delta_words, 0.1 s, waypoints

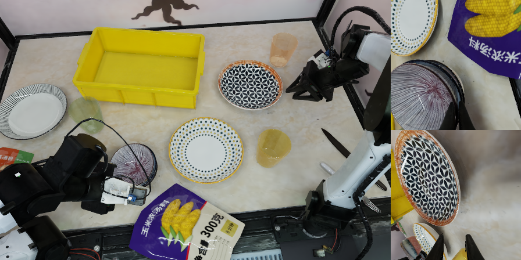R 279 626 494, -56 81 20, 75 59 -30, 26. L -166 634 219, 44 85 29, -16 39 -90, 4. Camera 715, 0 86 51, 100 0 0

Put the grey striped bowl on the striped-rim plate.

R left 48 up 17 near 23 tipaway 5 ccw 5 tipright 5 open 1 L up 10 away 1 tipleft 1 close 4
